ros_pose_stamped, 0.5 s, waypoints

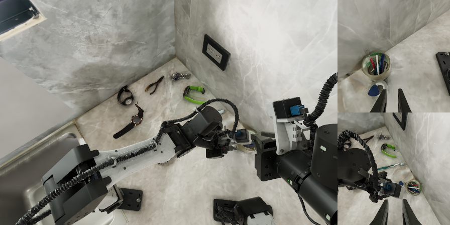R 179 -174 330, 68 21 -71, 29 -96 0, 20. L 203 -171 132, 0 -84 -54, -100 -1 2, 16. Camera 60 -5 717, 39 9 -92, 10 -99 -6
right_pose: {position: {x: 0.1792, y: -0.1742, z: 0.3303}, orientation: {x: -0.914, y: -0.138, z: -0.378, w: 0.056}}
right_gripper: {position: 0.0198}
left_pose: {position: {x: 0.2026, y: -0.1713, z: 0.1321}, orientation: {x: 0.628, y: -0.613, z: 0.334, w: 0.344}}
left_gripper: {position: 0.0162}

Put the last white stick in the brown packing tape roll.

right_pose: {position: {x: 0.1793, y: -0.1742, z: 0.3304}, orientation: {x: -0.914, y: -0.138, z: -0.378, w: 0.057}}
right_gripper: {position: 0.0211}
left_pose: {position: {x: 0.1501, y: -0.0684, z: 0.1249}, orientation: {x: 0.622, y: -0.616, z: 0.337, w: 0.347}}
left_gripper: {position: 0.0159}
